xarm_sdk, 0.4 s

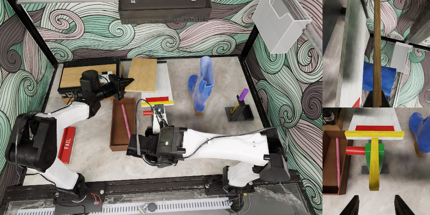R 173 -32 219, 74 1 -67, 2 -100 2, 46. L 416 83 205, 56 -80 -22, 27 -7 96, 8. Camera -124 -23 853, 52 -2 -85, -5 -100 -1
right.set_servo_cartesian([172.6, -32.3, 219.2, 178.7, -47.7, 2.3])
right.set_gripper_position(413)
left.set_servo_cartesian([416.0, 83.3, 204.8, 102.7, 9.9, 37.2])
left.set_gripper_position(70)

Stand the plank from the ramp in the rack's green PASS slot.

right.set_servo_cartesian([172.6, -32.3, 219.3, 178.7, -47.8, 2.3])
right.set_gripper_position(411)
left.set_servo_cartesian([416.6, 82.9, 207.8, 102.1, 9.3, 36.8])
left.set_gripper_position(0)
